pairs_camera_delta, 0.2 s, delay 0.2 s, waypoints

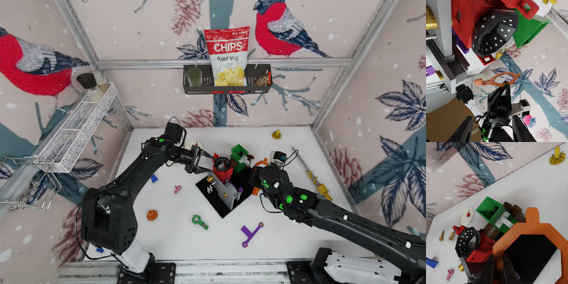R 169 105 688, -17 -35 92, 87 40 31, 11. L -8 87 689, 89 29 36, 31 -95 2, 43. Camera 798, -1 -65 -76

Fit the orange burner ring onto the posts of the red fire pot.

R: position x=-50 y=-41 z=-17 rotation rx=+9.3 ry=-5.7 rz=+1.0 grip=-11 | L: position x=+0 y=+6 z=-2 rotation rx=-1.6 ry=-0.4 rz=+0.3 grip=+1
